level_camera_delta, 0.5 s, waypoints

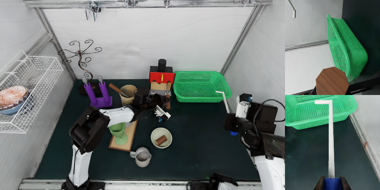R 378 530 317, 19 66 73, 97 0 -25, 22. L 137 629 488, 91 23 35, -26 97 2, 23. Camera 792, -1 76 65, 100 1 0

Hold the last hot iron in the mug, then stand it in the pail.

R500500500500500500478 L500479500499500500477
